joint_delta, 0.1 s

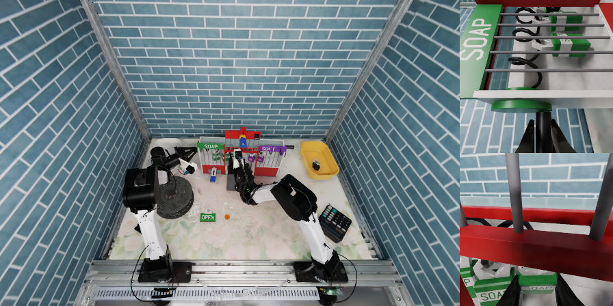R joints 43 132 71 63 32 -2, 490 28 142, 98 18 3, 18 -98 1, 35. L joints 9 123 64 56 64 91, 506 229 162, 57 -82 -2, -3 0 -100, 17. Camera -126 60 893, 64 -1 -77, 0 -100 1

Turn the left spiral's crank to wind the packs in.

R501498498505500504465 L513504516493589506495
